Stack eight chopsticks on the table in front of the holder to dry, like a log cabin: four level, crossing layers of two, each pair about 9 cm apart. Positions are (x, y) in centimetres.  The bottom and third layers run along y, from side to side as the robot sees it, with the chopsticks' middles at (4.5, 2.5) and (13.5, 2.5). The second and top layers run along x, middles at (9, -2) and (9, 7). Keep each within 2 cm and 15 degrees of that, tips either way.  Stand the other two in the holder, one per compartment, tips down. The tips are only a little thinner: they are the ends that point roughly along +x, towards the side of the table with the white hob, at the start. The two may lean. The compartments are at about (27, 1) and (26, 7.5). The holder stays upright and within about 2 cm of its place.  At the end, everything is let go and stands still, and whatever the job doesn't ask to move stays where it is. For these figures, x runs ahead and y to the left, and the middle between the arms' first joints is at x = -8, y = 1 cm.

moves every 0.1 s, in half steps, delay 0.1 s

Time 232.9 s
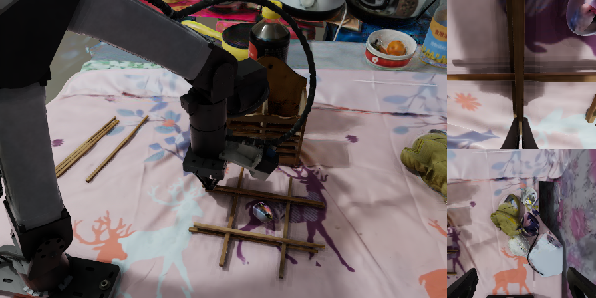C543 R610565363508590543598500482093 L492633368500600499481499402006

L507494505
L505496503
hold
hold
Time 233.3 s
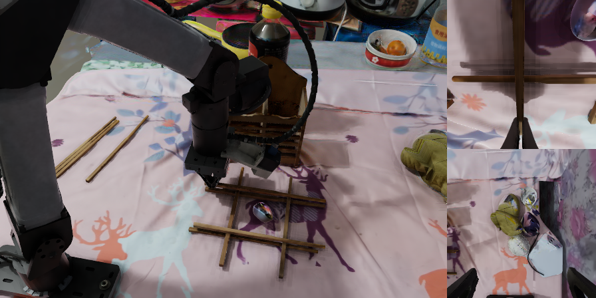C543 R610565363508590543598500482093 L493632369501600500481500402006

hold
L500500500500500500514
L500500500500500500512
L500500500500500500509
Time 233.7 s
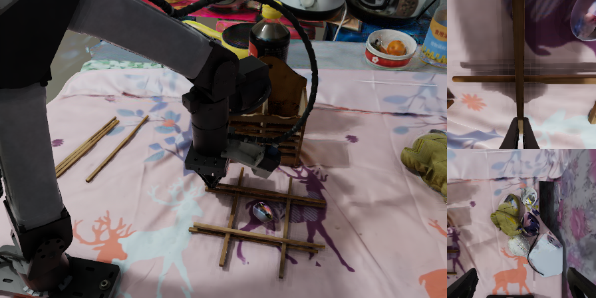C543 R610565363508590543598500482093 L493632369501600500481500402017

hold
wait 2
L498482500
L498464500
L469458500500484498506
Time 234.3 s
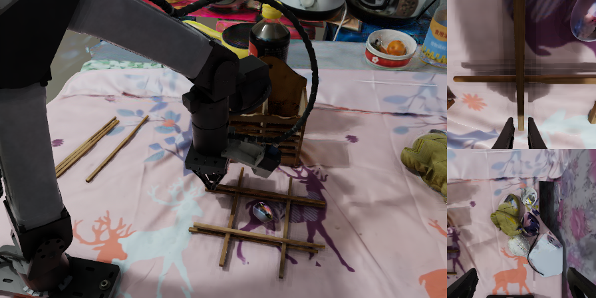C543 R610565363508590543598500482093 L494631369501600500481500402017

L441456499501470496506
L394470497501446494500
L357488498499426494500
L345500500495414497500
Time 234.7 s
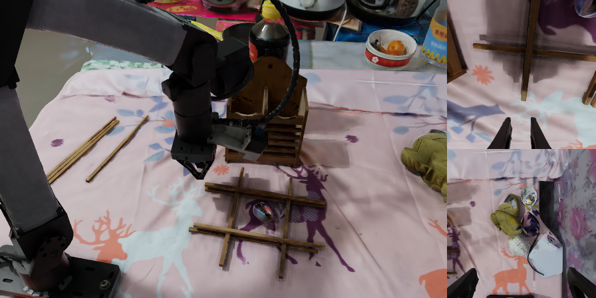C543 R610565363508590543598500482093 L481626370504600504502504400022

L356500504495410497500
L372500509495408497500
L376504509496408499500
L379506506494408499500
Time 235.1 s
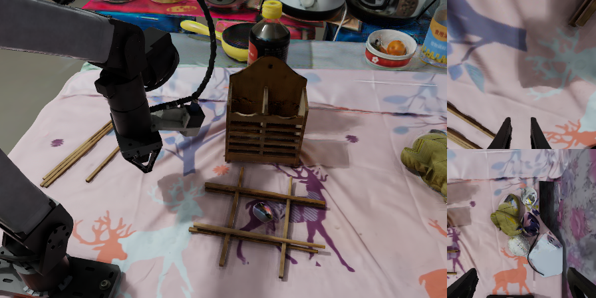C543 R610565363508590543598500482093 L459625374503600506548504412022

L381508506492410501500
L396512501492418501500
L412518496490426500500
L439530491490446500500
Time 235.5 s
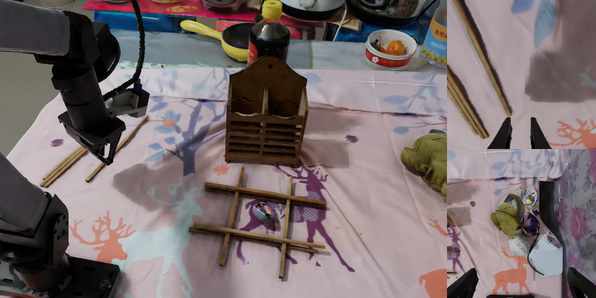C543 R610565363508590543598500482093 L441625378501600506581503442022

L459540489490460500500
L479540488492478499500
L488534492496486501500
L493522495500490500500
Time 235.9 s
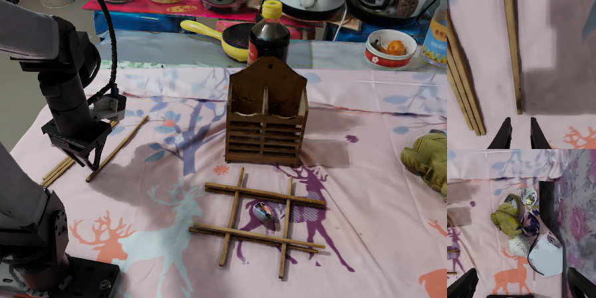C543 R610565363508590543598500482093 L437630377500600501589500454022

L495514495500492500500
L495508493500494500500
L494508491498494500500
L494508489498494500500
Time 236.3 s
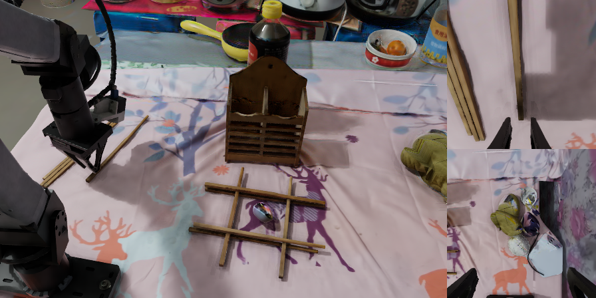C543 R610565363508590543598500482093 L437631377500600502589501454022

L494508489498494500500
L494506489
L497502494
hold
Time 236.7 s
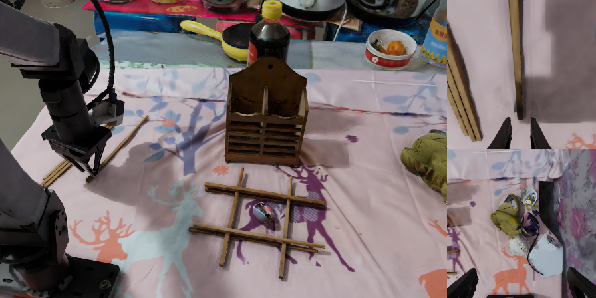C543 R610565363508590543598500482093 L436632376500600501590500456022

hold
hold
L500504500500498500500
L500510502500496500500
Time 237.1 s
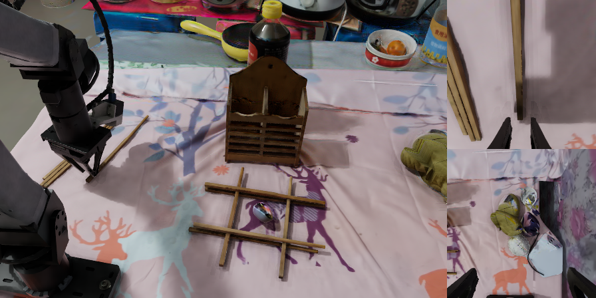C543 R610565363508590543598500482093 L436632376500600501590500457022

L500514500
L500518500
L500518500
L500520500
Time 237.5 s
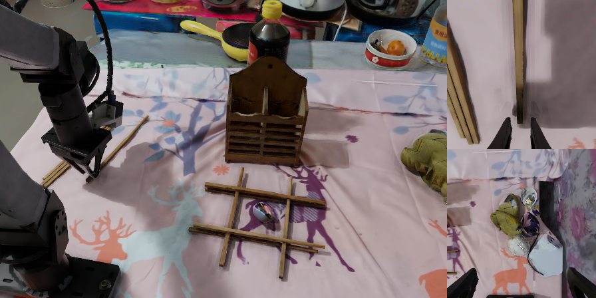C543 R610565363508590543598500482093 L436634376500600502591501459022

L500516502
L500516500
L500510502
L500508500
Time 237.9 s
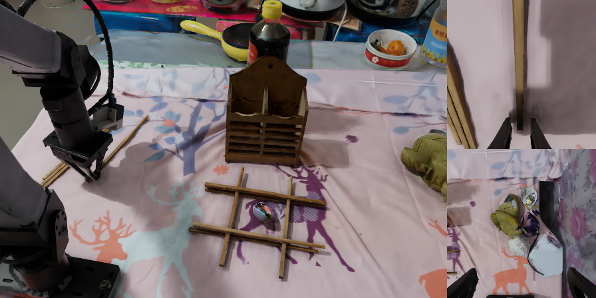C543 R610565363508590543598500482093 L436635376500600502591501459022

L500506498
L500506498
L500506498
L500506498
hold
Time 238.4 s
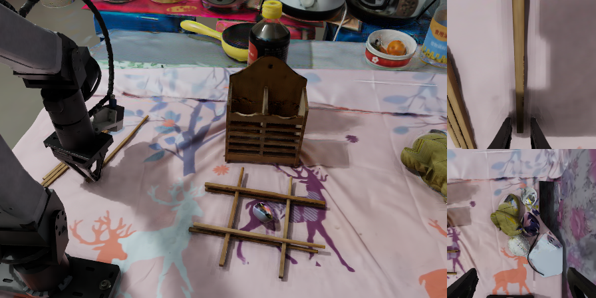C543 R610565363508590543598500482093 L436636376500600501591500459022

hold
hold
hold
L500500500500500500477
L500500500500500500477
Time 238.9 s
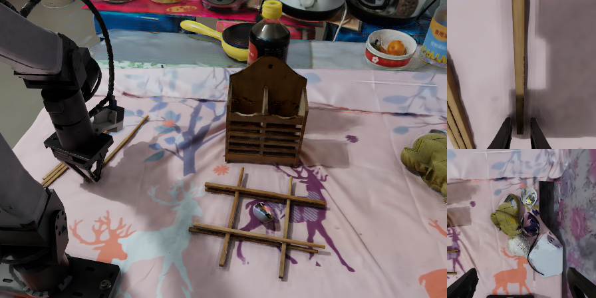C543 R610565363508590543598500482093 L436636376500600501591501459007

L502500500500500498493
L502500500500500498494
L502500500500500498494
L502500498500500498494
L502482498
L502464498
L514442479506500497494
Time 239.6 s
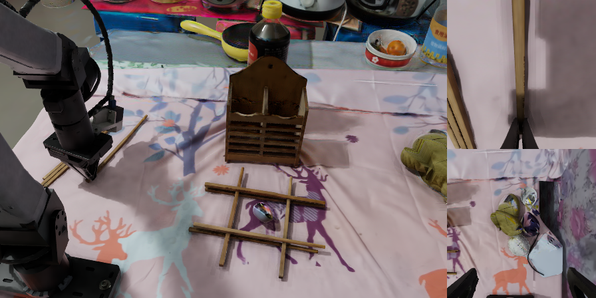C543 R610565363508590543598500482093 L436636375500600500591500459006

L526426467511498496494
L558432430515494491495
L585454397512490488494
L607482374496484491494
